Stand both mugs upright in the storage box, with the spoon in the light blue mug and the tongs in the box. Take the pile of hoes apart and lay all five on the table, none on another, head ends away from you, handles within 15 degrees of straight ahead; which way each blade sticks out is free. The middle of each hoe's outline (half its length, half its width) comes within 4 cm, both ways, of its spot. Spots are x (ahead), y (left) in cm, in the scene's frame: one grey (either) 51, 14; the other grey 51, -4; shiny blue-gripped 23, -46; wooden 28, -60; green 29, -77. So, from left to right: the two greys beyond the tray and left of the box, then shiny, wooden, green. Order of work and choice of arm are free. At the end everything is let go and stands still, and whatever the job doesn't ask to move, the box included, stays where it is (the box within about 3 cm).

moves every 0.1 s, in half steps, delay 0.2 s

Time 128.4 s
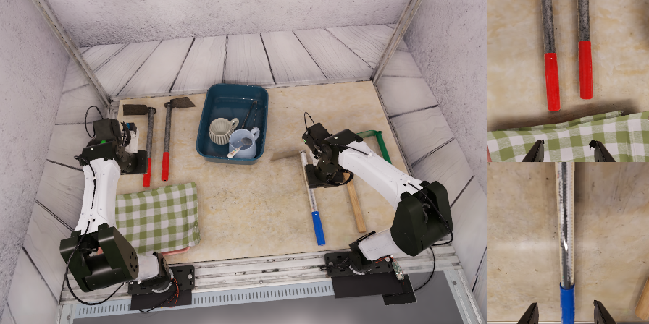C561 R556715343498600499600502508043 L417700356500591541600499502044

done
